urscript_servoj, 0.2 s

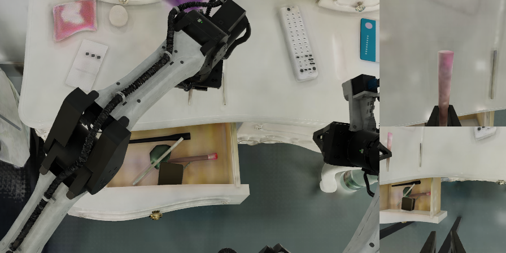R joints -40 72 61 -66 -29 -32, 236 -321 177, 47 25 -85, 0 -96 -28, 16. L joints -42 142 130 -68 -5 -36, 397 -108 60, 19 -4 -98, -10 -99 3, 9. Camera -4 4 895, 34 -12 -93, -3 -99 11
servoj([-0.7008, 1.2521, 1.0656, -1.1533, -0.5139, -0.5668]) # right
rq_move(212) # right
servoj([-0.7375, 2.4721, 2.2679, -1.1932, -0.0921, -0.6232]) # left
rq_move(231) # left

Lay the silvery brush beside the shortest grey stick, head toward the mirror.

rq_move(210) # right
servoj([-0.7252, 2.5434, 2.3288, -1.1634, -0.1554, -0.7128]) # left
rq_move(247) # left
